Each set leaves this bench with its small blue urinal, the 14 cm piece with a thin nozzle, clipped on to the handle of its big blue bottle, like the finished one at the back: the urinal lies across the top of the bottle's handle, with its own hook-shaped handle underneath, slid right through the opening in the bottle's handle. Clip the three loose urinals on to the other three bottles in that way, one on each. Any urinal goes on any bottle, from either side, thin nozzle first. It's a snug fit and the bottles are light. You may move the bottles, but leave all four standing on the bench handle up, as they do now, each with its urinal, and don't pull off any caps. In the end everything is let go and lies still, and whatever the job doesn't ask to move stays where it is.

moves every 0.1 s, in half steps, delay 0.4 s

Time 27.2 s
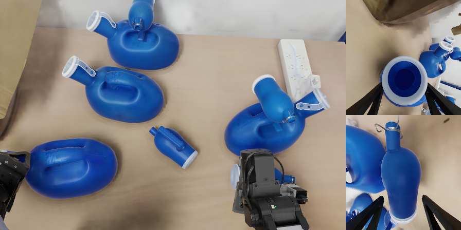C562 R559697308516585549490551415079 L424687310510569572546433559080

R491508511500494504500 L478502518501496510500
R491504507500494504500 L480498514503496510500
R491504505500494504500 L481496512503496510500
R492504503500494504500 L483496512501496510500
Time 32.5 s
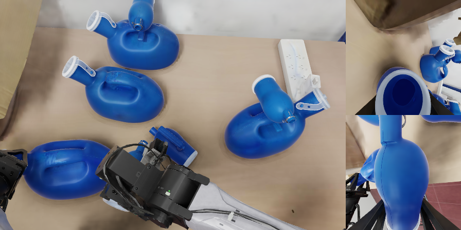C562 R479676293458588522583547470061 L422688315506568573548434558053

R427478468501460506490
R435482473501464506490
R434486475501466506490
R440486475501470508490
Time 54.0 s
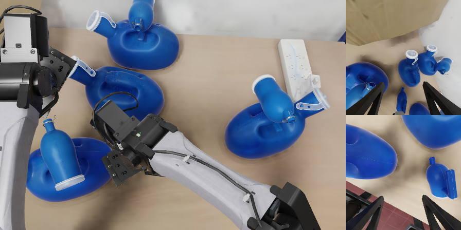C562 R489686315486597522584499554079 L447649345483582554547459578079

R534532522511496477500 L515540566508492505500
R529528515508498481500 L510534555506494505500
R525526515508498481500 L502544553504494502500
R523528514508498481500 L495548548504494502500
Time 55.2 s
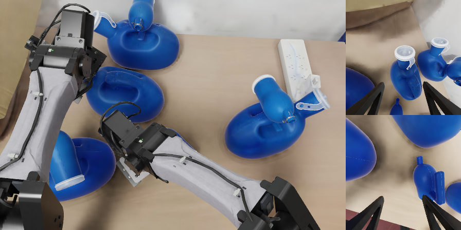C562 R497694319501595532579480557079 L455668363483584551549463579079

R514524503501502488500 L490532517
R514526503501502488500 L488532517
R514522503501502490500 L488526515
R512520501501500490500 L489522511
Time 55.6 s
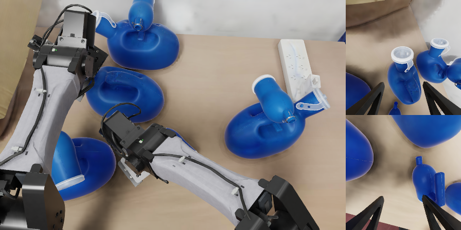C562 R498695320503594533579478558079 L455670366483584552549462578079

R512516503501500492500 L487516509
R510514503501502492500 L487516507
R510514501501502492500 L487516505
R510514501501502492500 L487516505
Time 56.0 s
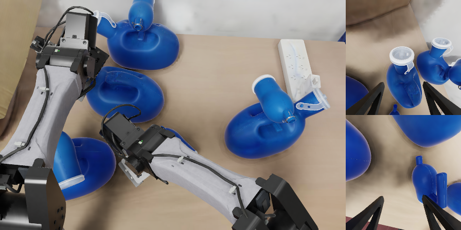C562 R498697320504594533579477557079 L455672367483584552549462578079

R510512501501502492500 L489516505
R506510499499500494500 L492510503
R504504500 L496504502
hold
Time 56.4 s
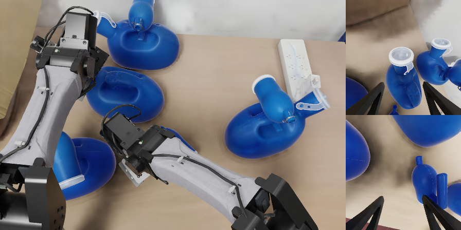C562 R499697320505594533578476557079 L455673367482584552549462578079

hold
L496498500
hold
hold
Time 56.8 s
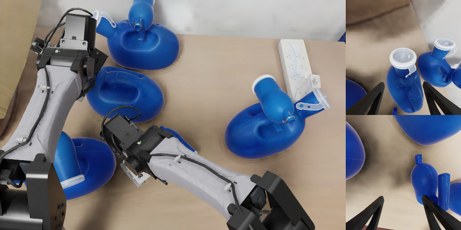C562 R500698320507594533578474557079 L454674368482584551548462579079

hold
hold
hold
hold
R505498507
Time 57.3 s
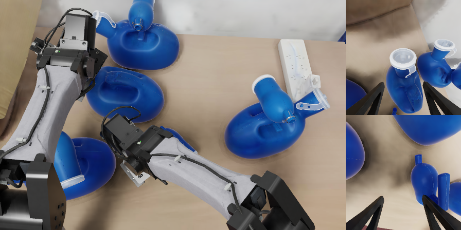C562 R500698320507594533578474557079 L454674368482584551548462579079

R513498513
R527500531
R538500542
R543500549500500500500
R539502550
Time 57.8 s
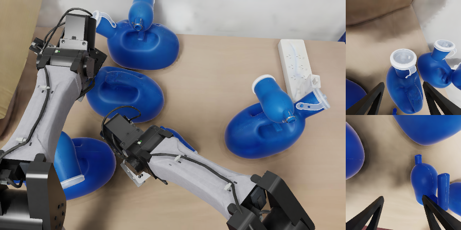C562 R501698322508594533578473557079 L454674368481584551548462579079

R533502550502494504500
R531502552501492506500
R531500552501492506500
R531500548499492508500
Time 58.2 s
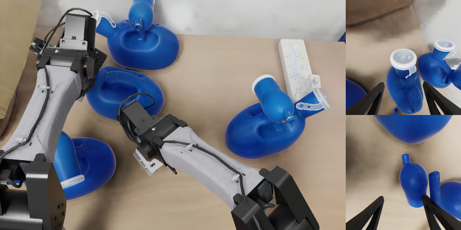C562 R511698330512594533579471554079 L454674368481584551548462579079

R535490530499492508500
R533482516501492508500
R518478504503492510500
R511472491505492511500
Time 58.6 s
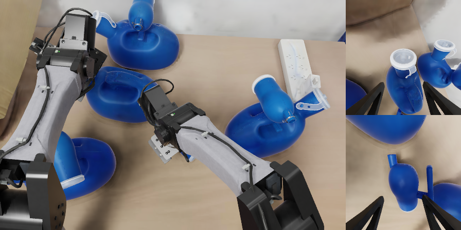C562 R520699337513594532579471554079 L454674368481584551548462579079

R506466483505492511500
R508464483507494511500
R508468483505496511500
R506476481503496510500
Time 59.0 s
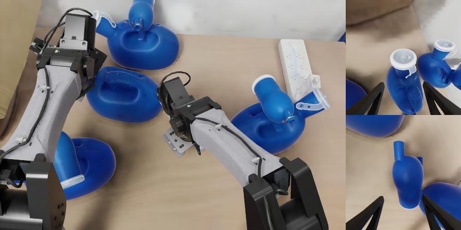C562 R526699338514594531578471556079 L454674368481584551548462579079

R504478480501496510500
R502480478501496508500
R502478478501498508500
R502478478501498508500
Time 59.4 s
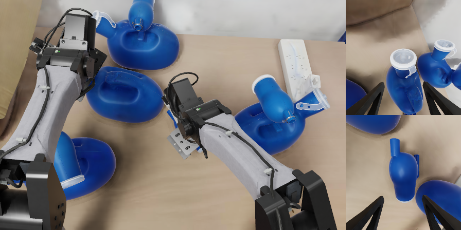C562 R528696336512594533577470556079 L454674368481584551548462579079

R502480482501498508500
R500484484499498508500
R496486485499498508500
R493488487499498508500
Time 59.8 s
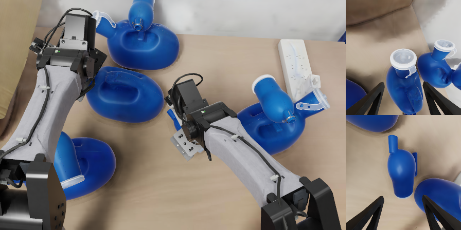C562 R529695335512593534577470556079 L454674368481584551548462579079

R493488487501498508500
R491486489501498510500
R493488489501498508500
R494492495
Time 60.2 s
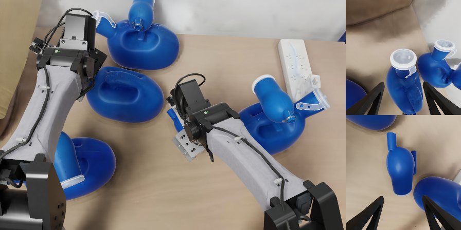C562 R530694335512593533577470556079 L454674368481584551548462579079

R498500496
R500504498
hold
hold
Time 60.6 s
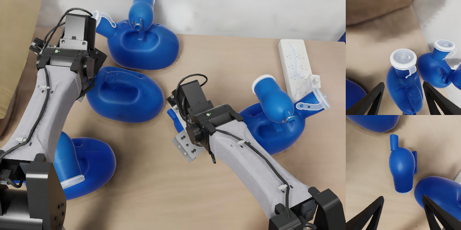C562 R529692334508594534578473556079 L454674368481584551548462579079

hold
hold
R503508506502498500500 L498508504
R505518511502494498500 L497516510
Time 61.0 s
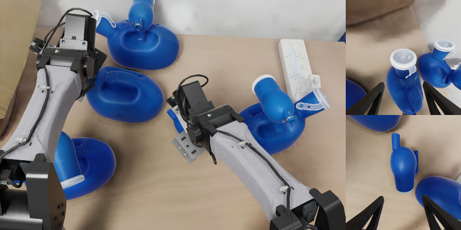C562 R529693333508594533578473557079 L454674368481584551548462579079

R508538521504492498500 L491534523
R503546532508490501500 L490550533
R498540536508492503500 L492550533
R494542538508494503500 L495546532
R490542537506494503500 L497538528
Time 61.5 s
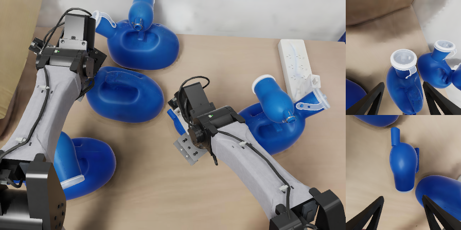C562 R531695332509594532577473558079 L453675368481584551547462580079

R490544533 L499536528
R491542529 L499538526
R491534527 L502534522
R493532523 L502530520
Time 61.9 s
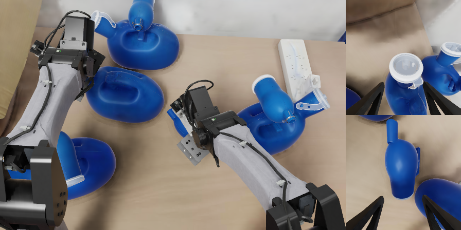C562 R532700335508594534575472560079 L451681372480584550546463581079

R493530523 L502528518500506500500
R494532521 L504530519500506498500
R494532521 L504532519500506498500
R494530517 L504526517502506498500
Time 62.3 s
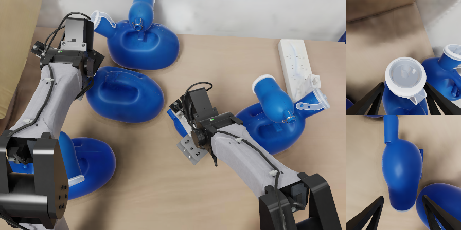C562 R532704337507593535574472561079 L450684374479584550545463581079

R494524515 L504520515502506498500
R495520513 L507516511502506498500
R495518512 L507518509500506500500
R495518512 L507518507500508500500
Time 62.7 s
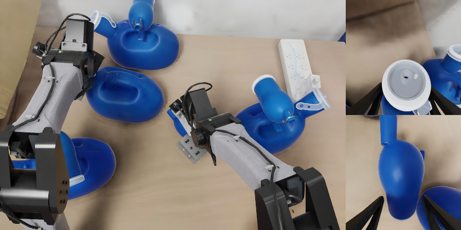C562 R532707338507593535574472561079 L450686375479584550545463581079

R495518510 L507518507500508500500
R497514508 L508516505498506498500
R497506506 L506510505
R498502504 L504504504
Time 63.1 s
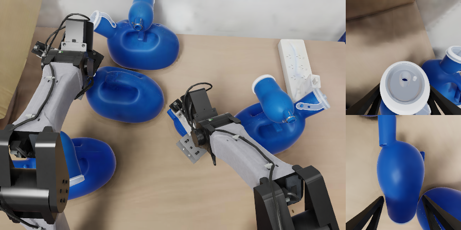C562 R532707339507593536574472560079 L450686376479584551545462581079

L502498502
L500496502
hold
hold
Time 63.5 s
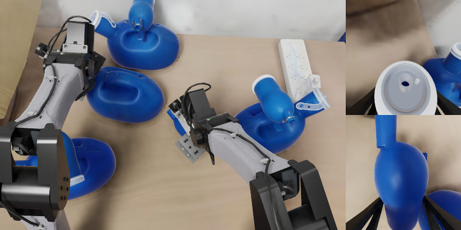C562 R532709340506593536575472560079 L450689376481584550547463580079

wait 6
R500500500500500500460 L500498500500500500460
R500500500500500500460 L500498500500500500460
R500500500500500500460 L500496500500500500460
R500500500500500500460 L500498500500498500460
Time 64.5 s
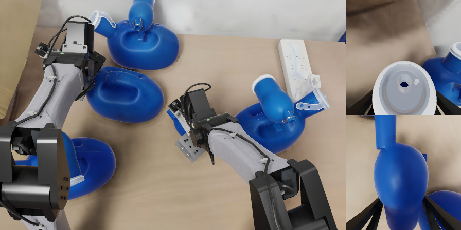C562 R532709340506593536575472560070 L450689377482584551547462580070

R500500500500500500460 L500498500500498500460
L502498500500500500460
R497486494500504504490
R491472489497506508490
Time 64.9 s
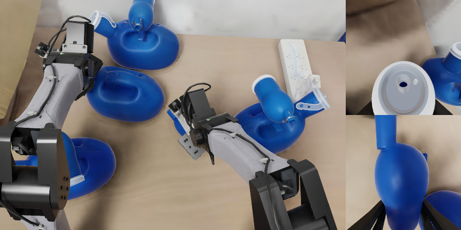C562 R532709340506593536575472560061 L450689377482584551548463580051

R476458477496514522490
R463444466494520534490
R446430460491526543490
R438420463493530546490
R427414472493530548490
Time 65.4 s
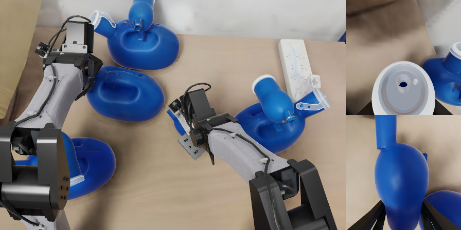C562 R531709339504594534577475559061 L450689377482584551548463580051

R420408477493530549490
R418408481493532549490
R417412483491532549490
R415414483491532549490
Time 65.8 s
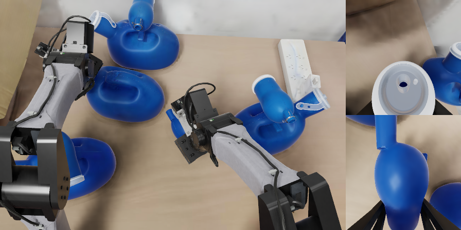C562 R525704333492596529586492550061 L450689376482584550548463580051

R415416487489532549490
R413414491489532549490
R410412492488532551490
R408412496488532551490
